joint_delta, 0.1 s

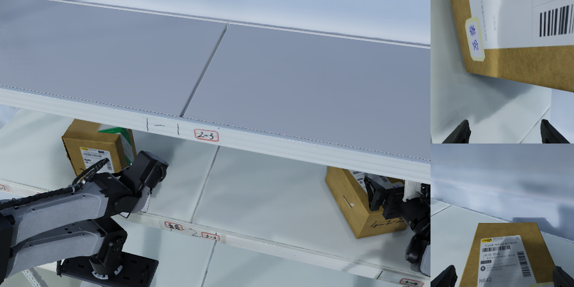R joints -11 62 7 44 -38 -6, 304 -266 156, 88 45 -15, 45 -89 -2, 92. L joints -27 39 10 -24 -35 -110, 211 311 65, 71 29 -65, 68 -3 73, 69. Camera -338 -34 828, 68 19 -71, 26 -97 0

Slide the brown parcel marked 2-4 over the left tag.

R421535517500400502501 L476570490588411444501
